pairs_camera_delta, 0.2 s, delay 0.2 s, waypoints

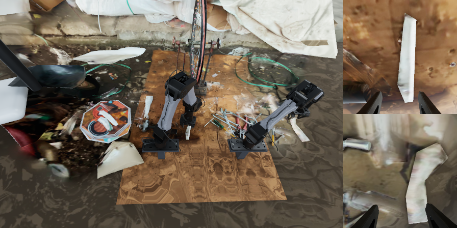R 861 25 1241, 5 60 80, 100 -7 -1, 66. L 110 87 1221, 0 63 78, 97 19 -15, 52. Camera 1057, 0 -62 -78

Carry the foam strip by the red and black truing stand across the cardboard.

R: position x=+17 y=+20 z=+1 rotation rx=-2.0 ry=-3.0 rz=+0.1 grip=+1 | L: position x=+4 y=+0 z=+0 rotation rx=+0.1 ry=+0.3 rz=-0.2 grip=-1
